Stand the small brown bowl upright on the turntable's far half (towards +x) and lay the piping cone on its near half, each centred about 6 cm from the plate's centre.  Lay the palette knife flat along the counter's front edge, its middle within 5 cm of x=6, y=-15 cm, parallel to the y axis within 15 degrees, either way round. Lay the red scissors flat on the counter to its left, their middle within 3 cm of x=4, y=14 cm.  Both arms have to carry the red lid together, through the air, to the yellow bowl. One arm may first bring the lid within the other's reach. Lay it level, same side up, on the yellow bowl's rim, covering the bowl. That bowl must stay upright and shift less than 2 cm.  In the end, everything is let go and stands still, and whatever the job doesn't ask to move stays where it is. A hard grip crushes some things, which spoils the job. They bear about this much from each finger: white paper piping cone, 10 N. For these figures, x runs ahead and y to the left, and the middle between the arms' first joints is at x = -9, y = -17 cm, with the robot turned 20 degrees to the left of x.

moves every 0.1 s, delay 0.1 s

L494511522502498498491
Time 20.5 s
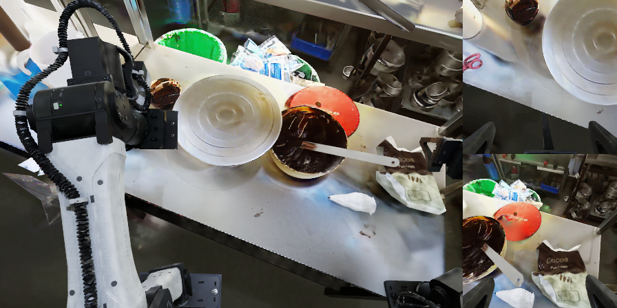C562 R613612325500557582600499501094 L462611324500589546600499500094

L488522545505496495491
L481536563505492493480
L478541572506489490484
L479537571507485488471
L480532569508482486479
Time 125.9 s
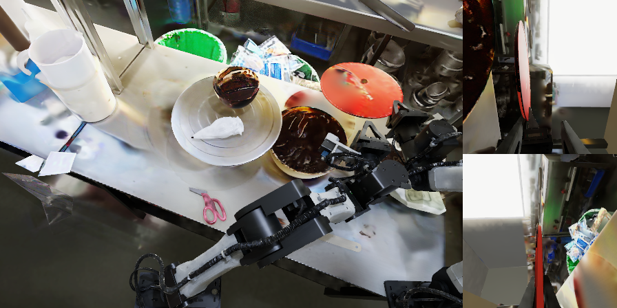C562 R624648377508509599502600491008 L592639352517501599501400501039

R501464481508511500500 L506502509500496502500
R501464487509507501500 L503498506500497501500
R501463489510505501500 L502498504500497500500
R500467493509503501500 L501505504499497502500
R498470494508502501500 L500508503499497502500
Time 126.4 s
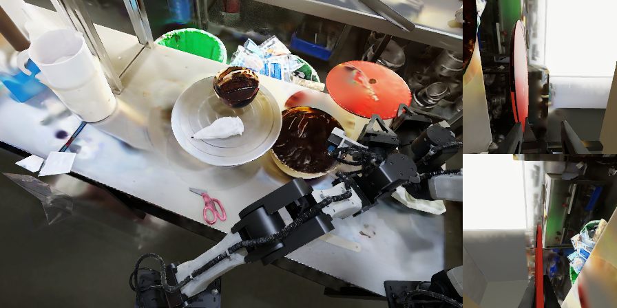C562 R625645373517507598502600493008 L594635353516499599498400500039

R497470495508501501500 L500509503499497503500
R496470496508500501500 L500511503499497503500
R496470496508500501500 L500510503499497503500
R496470496508500501500 L500511503499497503500
R497474496507500501500 L500511502499498503500
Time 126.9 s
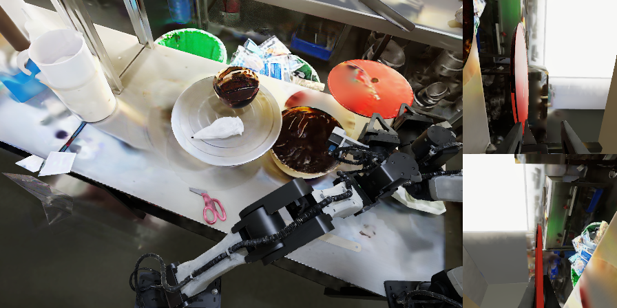C562 R624641372518504598502600496008 L594635354515499599497400500039

R498484498505500501500 L499511501499499503500
R500494500 L499507501
R500499500 L500502500
hold
hold
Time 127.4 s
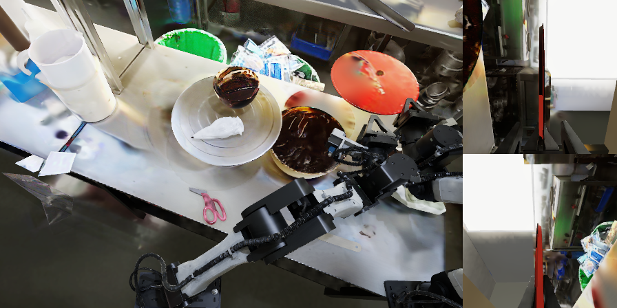C562 R624637371519500598501600500008 L594637354514500599499400501039

hold
hold
hold
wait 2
L506501509501503502495
L511502518501505504495
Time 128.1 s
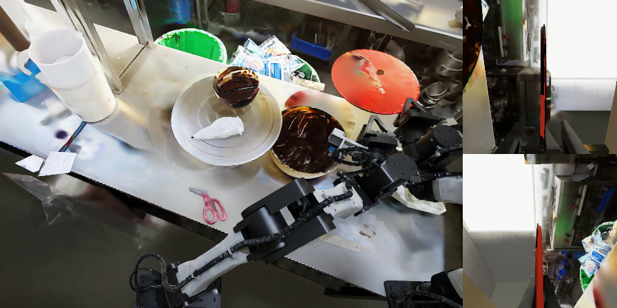C562 R624637371519500598501600500008 L594637354514500599500400500037

L511500524502505503492
L510497526502505502492
L508495518502504501492
L508494511501504500493
L505494503501502498492
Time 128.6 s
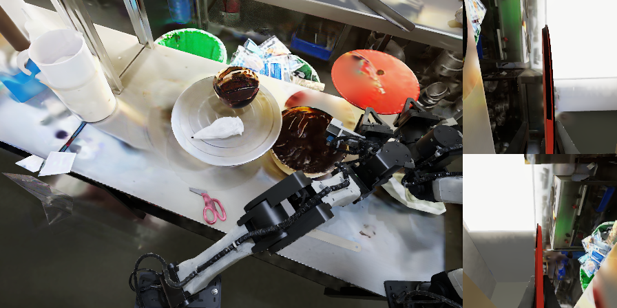C562 R624637371519500598501600500008 L594639363513500599503400499024

L501493500500500497492
L500494500500500497492
L501495500500500497492
L501496500500501497493
L501496500500501498495
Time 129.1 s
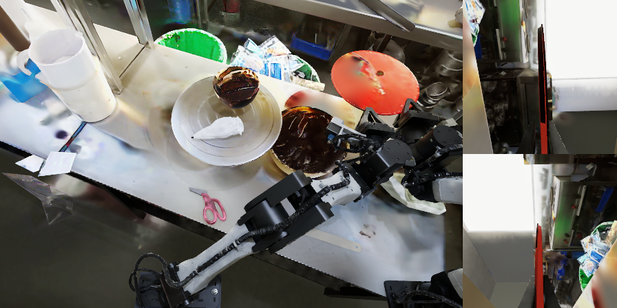C562 R624637371519500598501600500008 L594638363513499599502400499010

L501498500500501498495
R499498501 L501498500500501498495
R499498501 L501498500500501499495
R499498501 L501498500500501499495
R499498501 L501498500500500500506
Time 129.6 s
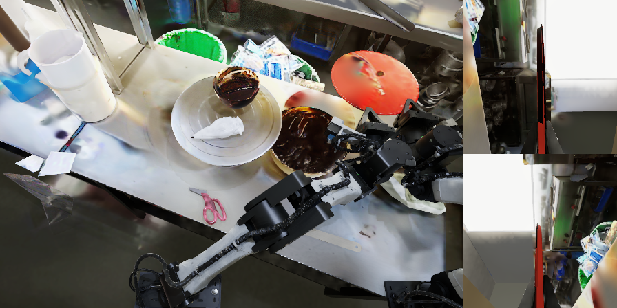C562 R624637371519501598501600499008 L594637363513499599501400499007

R499498501 L500498500
R499498501 L500498500
L500498500
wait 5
R495490489504501500500 L491488486502501496500
R491480477507503500500 L481477473503501491500
R484482467507503501500 L473479464503500492500
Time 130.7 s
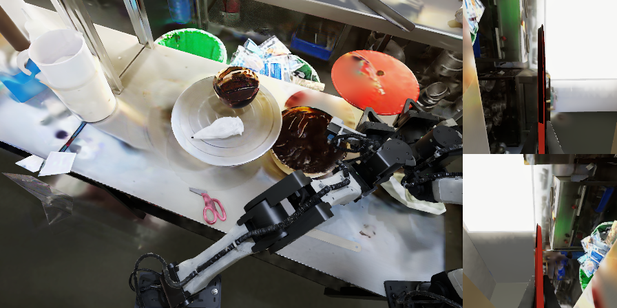C562 R622638370518500598501600500008 L592638362513499599500400499007

R486482462506504501500 L472479461503500492500
R488486461505504501500 L474482461503500492500
R489490462504505501500 L474487462503500493500
R490492463504505502500 L474489463503500493500
R489493464504505502500 L474490464502500493500
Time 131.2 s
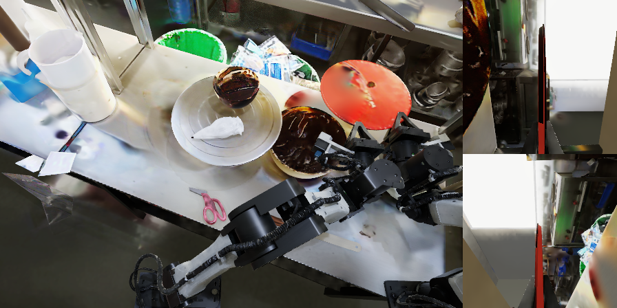C562 R612636356518498598501600501008 L583637348513499599500400499007

R490495465504505503500 L474493465502500493500
R490496466503505503500 L473494466501500493500
R490498468503505504500 L474497468501500492500
R489499470503505504500 L474498470500500492500
R489506472501505504500 L474502472500500492500
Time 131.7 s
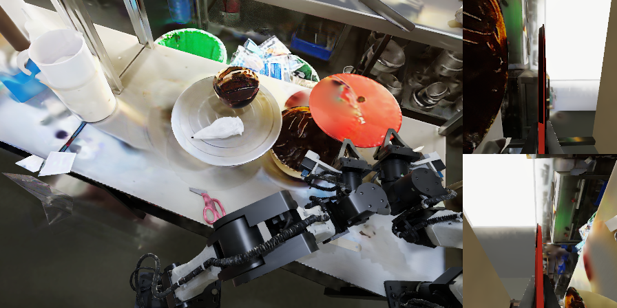C562 R604638346518499598501600501008 L575638338513499599500400499007

R489511474500505503500 L474504472499501492500
R488513476499504503500 L474505474499501493500
R488515477499504504500 L475507475499501493500
R489515481498502502500 L480510480498501496500
R489516483497501501500 L485514484498501499500
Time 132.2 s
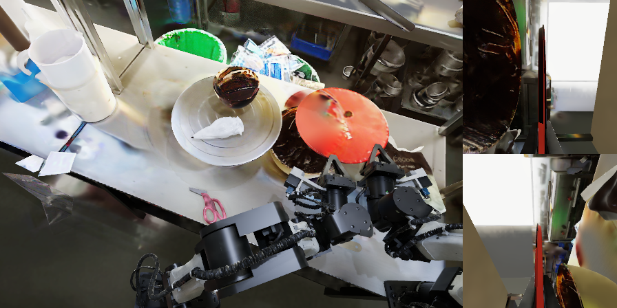C562 R595643336518501598501600499008 L565643328513501599499400501007

R493514487497500500500 L490513489498500500500
R494513490497500499500 L492513491498500502500
R496511493 L494510494
R497509495 L495509495
R498508496498498499500 L496508495
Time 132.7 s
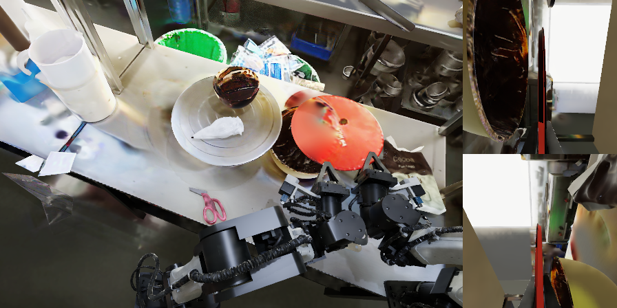C562 R593645333521502598501600497008 L563645326512502599499400502007

R497507496498498499500 L496508496
R497507496498498499500 L496508495
R498507496498498499500 L496507496
R499506497 L497505497
R500504499 L499503498
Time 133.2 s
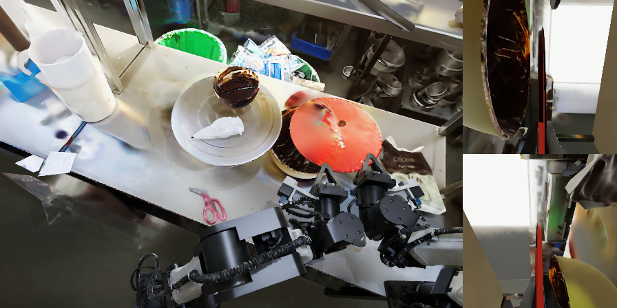C562 R593646332520503598502600496008 L563646325512503599498400503007

R501502500 L499502499
hold
hold
hold
hold
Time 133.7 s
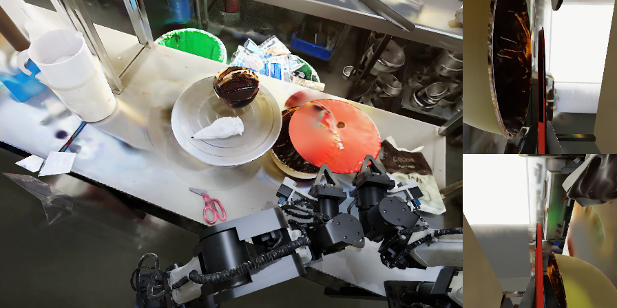C562 R592647332519504598502600496008 L562647325512503599499400503007

R502500500
hold
R492495502502501502500 L495500502501503499500
R483491503504502505500 L489501504501505498500
R477492504504502505500 L483503504501504498500
R474494506504503505500 L481503505501503498500
R475496505503503504500 L483503504
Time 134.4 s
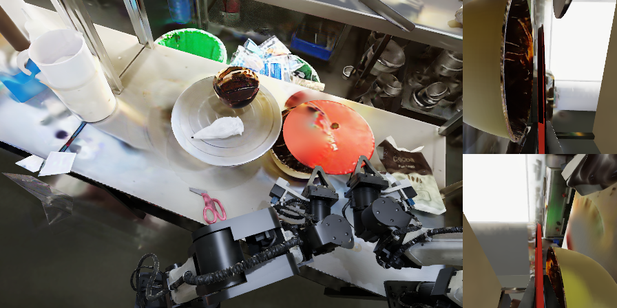C562 R587648332517504599503600495008 L557648325515503599498400504007

R476498504502503503500 L483503503
R478498504502503503500 L485503503
R479499504502503503500 L487504503
R485501503502503503500 L491507502500501500500
R490502501502503503500 L494510500499500502500
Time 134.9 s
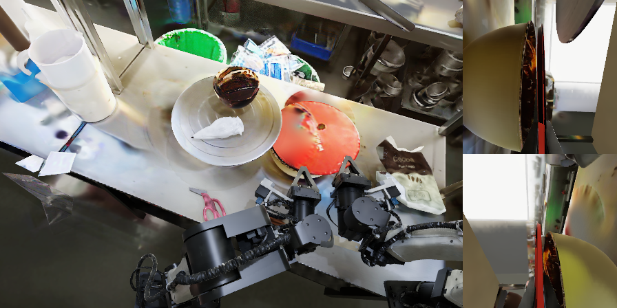C562 R579650333516505599504600495008 L550651325515503599498400503007

R496504500501503501500 L497507500500499501500
R498506500501503499500 L498505500
R499504500501503499500 L498504501
R500503500500503499500 L498503502
R501501501500503499500 L499502502
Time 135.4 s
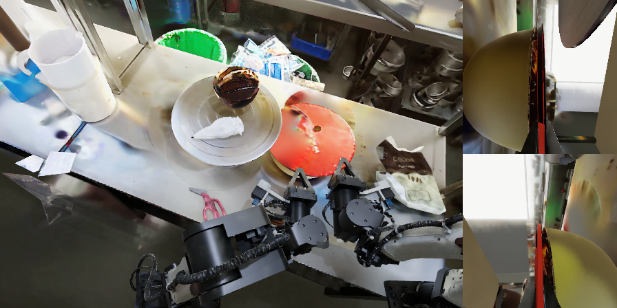C562 R578652332515505599502600495008 L548652325514504599500400504007

R501501501500503499500 L499502502
R501501501500503499500 L499502502
R501501500500503499500 L499502502
R501501501500503499500 L499502502
R501500501500503499500
hold
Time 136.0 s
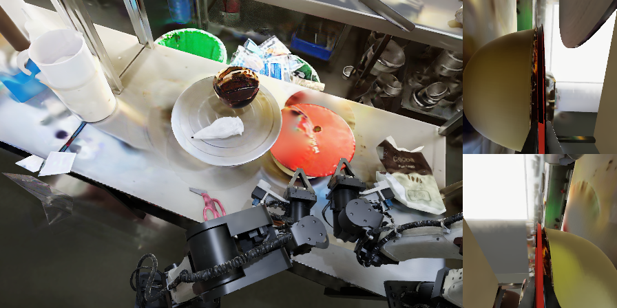C562 R578652332516505599503600495008 L548653325514503599499400504007

hold
hold
hold
hold
hold
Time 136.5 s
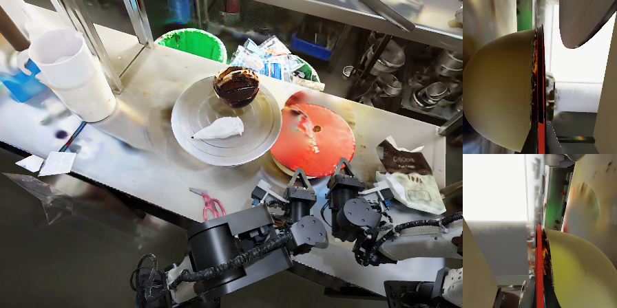C562 R578652333518504598503600495008 L548653325514503599498400503007

hold
hold
R500500500 L501500500499499500500
R500499500499500499500 L501499500498499500500
R500501500 L501500500
R499502500 L500501501
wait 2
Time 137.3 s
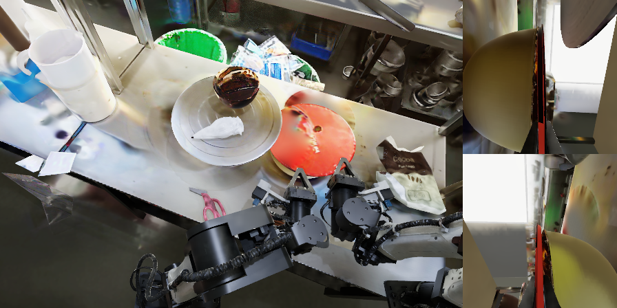C562 R578652333519505598504600494008 L548653325514504599498400504007

hold
hold
hold
hold
R498501500 L498499500
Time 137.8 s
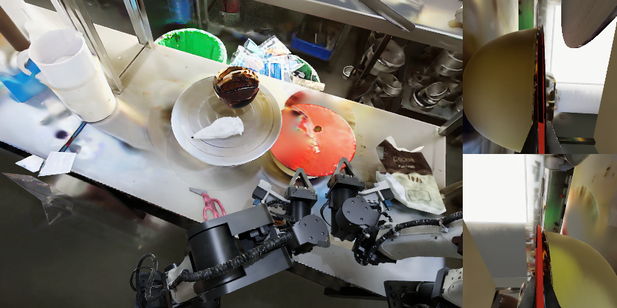C562 R579652333520505598504600494008 L549653325514504599498400505007

R498501499 L498499499
R498501499 L498499499
R498500499 L498499500
L498499500
L498499500
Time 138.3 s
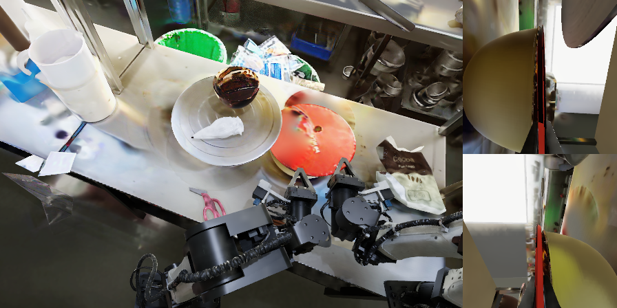C562 R578652333520505598504600494008 L549653325514505599498400505007

L498499500
L498499500
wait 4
R500498499499499500514
R501496498499500500507
R510496492500500501500
R518499487501501502500
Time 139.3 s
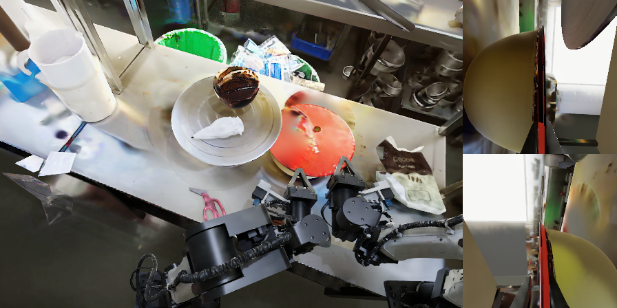C562 R578652332518505598504600494017 L548653325513505599499400505007

R523499484
R525496485502503502500
R533490487503505501505
R540486487503507499505
R542485487503506498509
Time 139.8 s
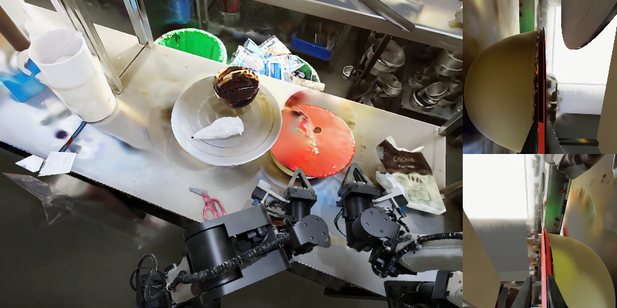C562 R585649326514504599502600496019 L548653325513505599500400505007

R540485487503504497507
R535490491502505497507
R529495493500506496500
R520498497500505497500 L502499500
R517500498499506497500
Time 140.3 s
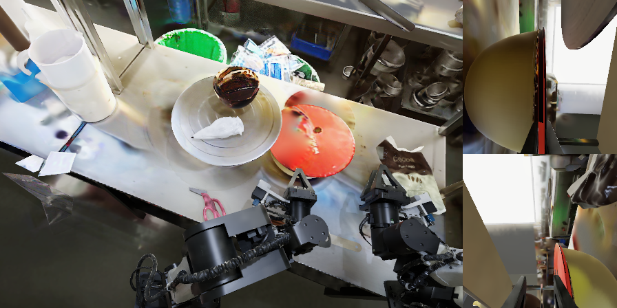C562 R595641322516499599497600502029 L548653325513505599500400505007

R515505499498506496500
R513506500497505495500
R512508500497505495500
R512509500497505494500
R512511500496505494500
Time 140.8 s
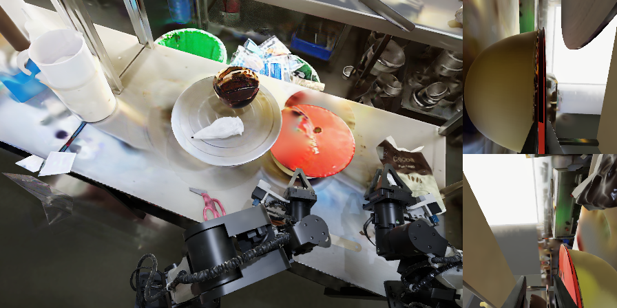C562 R596640322517498599496600503029 L548653325513505599500400505007

R512511500496505494500
R509509501497504495500
R506507500498503496500
R504505500498503497500
R503503500
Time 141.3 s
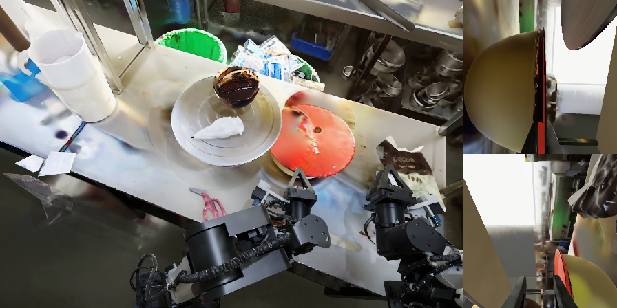C562 R598642322520500598501600500029 L548653325513505599499400505007

hold
hold
hold
hold
hold
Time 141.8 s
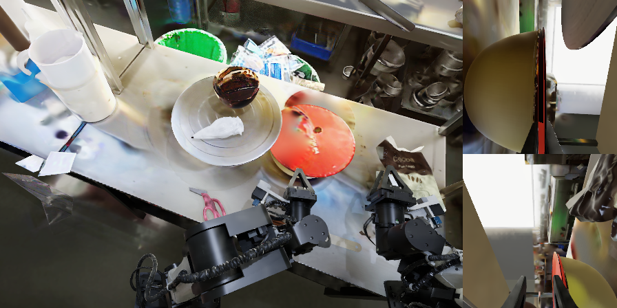C562 R599643322521500598501600500029 L548653325513505599499400505007

hold
L496502498502500501500
L491506497504500503500
L490508498504501504500
L490508500504502505500
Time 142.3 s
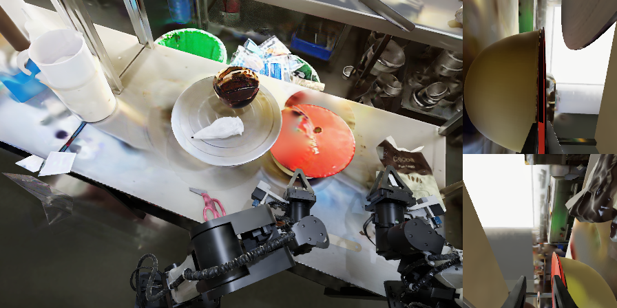C562 R599643322521500598502600499029 L548654325513503599498400504007

L495502500502501503514
R499498500 L498498500500500502509
L492499493499499502505
R499498500 L486502487499498503500
R499498500 L487502485499498504500
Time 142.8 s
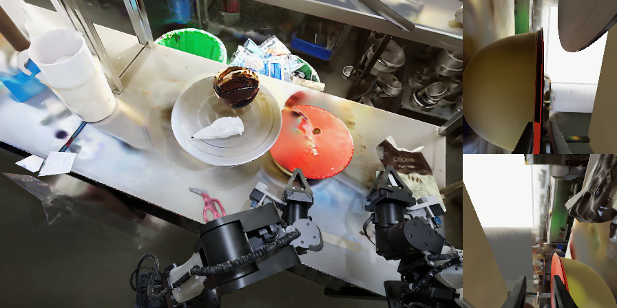C562 R599643322521500598502600499029 L547653324514500599495400500017

R499498500 L489502484499499505500
R499498500 L493498488499499503500
R499498500 L494497491499498503500
R499498500 L493496494499498503500
R499498500 L493498496499498503500
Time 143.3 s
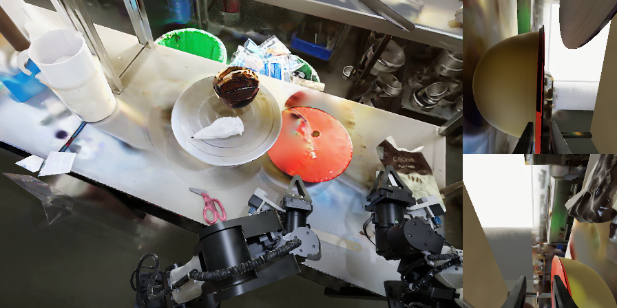C562 R599643322521500598502600499029 L546655320515501599497400501017

L492498497499498503500
L492498497500498503500
L492498497500498503500
L492498497500498503500
L494498498500498503500
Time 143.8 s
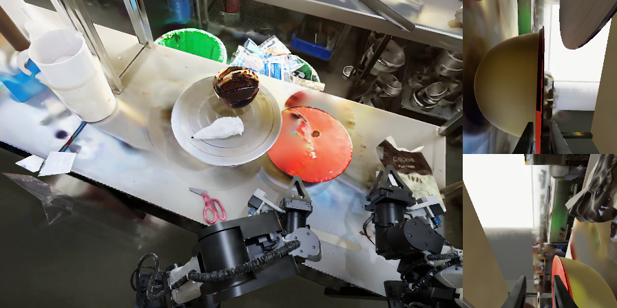C562 R599643322521500598502600499029 L546655320515501599498400502017

L496498499
L498501499
L499502499
hold
hold
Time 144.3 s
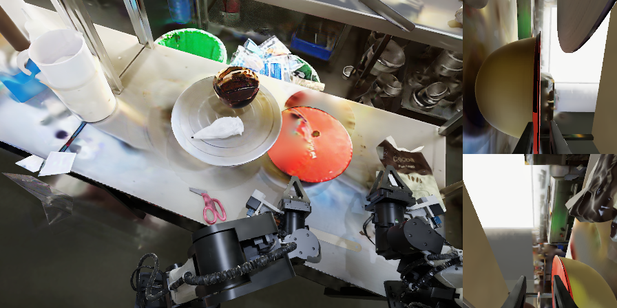C562 R599643322521500598502600499029 L545654319513502599500400502017

hold
hold
L499507494497501503500
L497513488493502506500
L504508489494502504495
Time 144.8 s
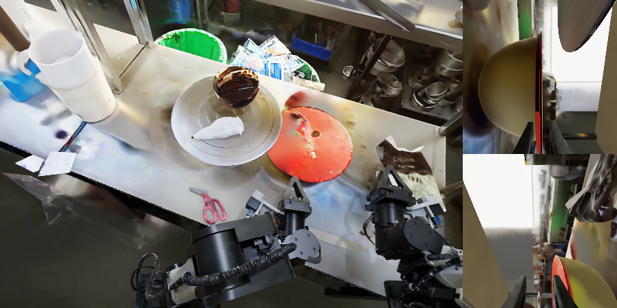C562 R599643322521500598502600499029 L544656317514504599504400504017

L512501494495501499495
L515501498497501498494
L517498499497501497495
L516502504498503498495
L515506509498504499495
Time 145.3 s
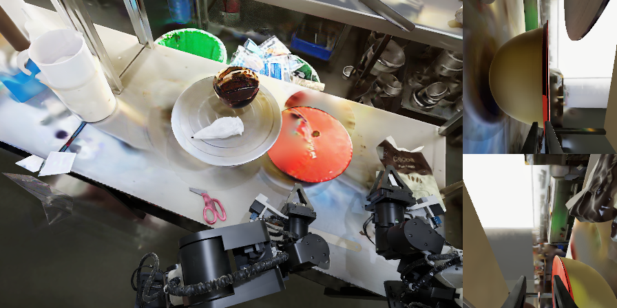C562 R599643322521500598502600499029 L548657315516509598508401508004

L514503513499504497500
L514500514500504496500
L513500514500503496500
L513498513500503496500
L509496512501502495500
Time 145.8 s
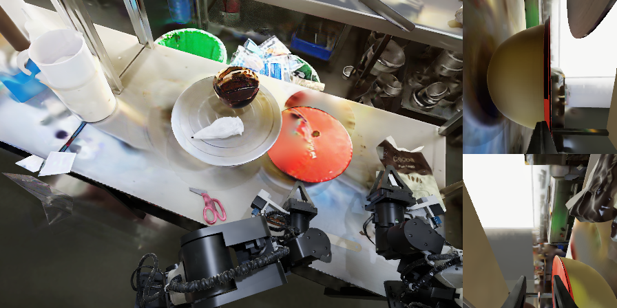C562 R599643322521500598502600499029 L549657318517510598507401509000

L505495511501500494500
L503495510501500494500
L502494509501499493500
L504495508501500493500
L505495506501500494500
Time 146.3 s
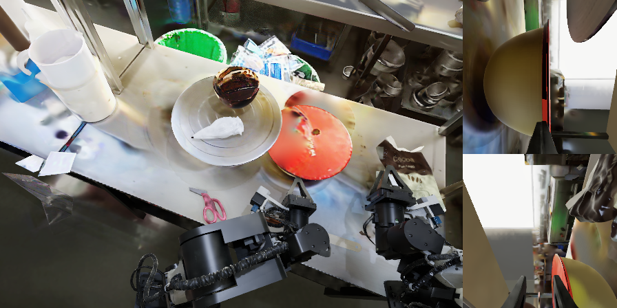C562 R599643322521500598501600499029 L548656320516510598507401509000

L506495505501501494500
L506495505501501494500
L506495505501501494500
L506495505501501494500
L506496505501501494500
L506498503500501496500
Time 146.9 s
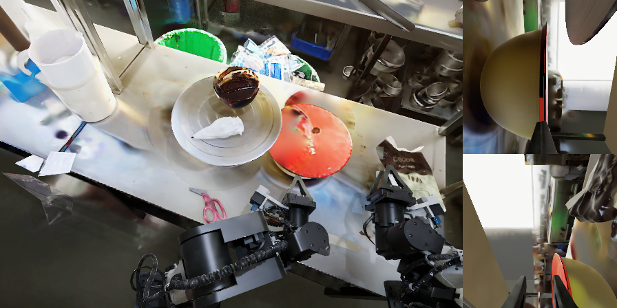C562 R599643322521500598501600499029 L548655321515508599503400508000

L504500501
L503501500
L501502500
hold
L500502500
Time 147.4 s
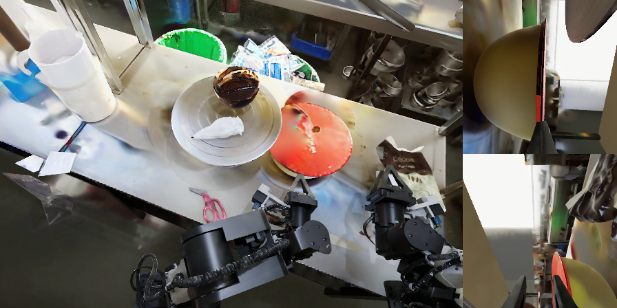C562 R599643322521500598501600499029 L549655322517508598501400507000

L500502500
hold
hold
L499502500
hold
L499502500
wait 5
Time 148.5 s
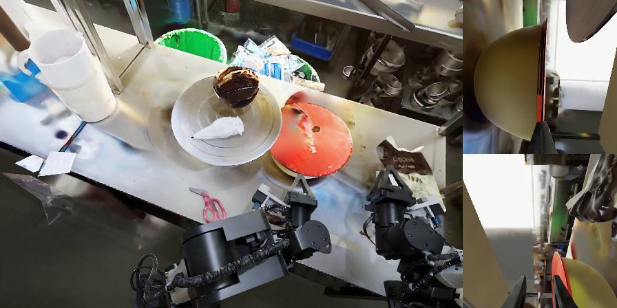C562 R599643322521500598501600500029 L549655322517508598501400508000

hold
hold
L491501488499498503500
L482502476499496505500
L483493469498500506512
